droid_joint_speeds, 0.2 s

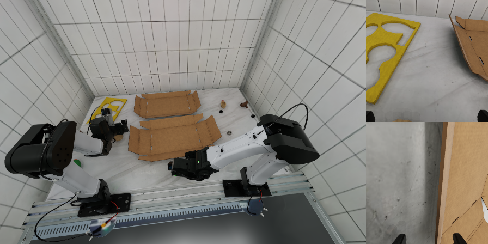R joints 86 87 39 -32 43 -18, 156 -77 39, 70 2 -72, 72 6 70, 43. L joints 2 91 22 48 3 -4, 392 306 81, 93 -3 -37, 1 -100 9, 92. Camera -164 -1 675, 66 -7 -75, -11 -99 0

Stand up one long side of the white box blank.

[-0.10, 0.06, -0.07, 0.23, -0.02, -0.13, 0.54, 0.00, 0.00, 0.00, 0.00, 0.00, 0.00, 0.00]
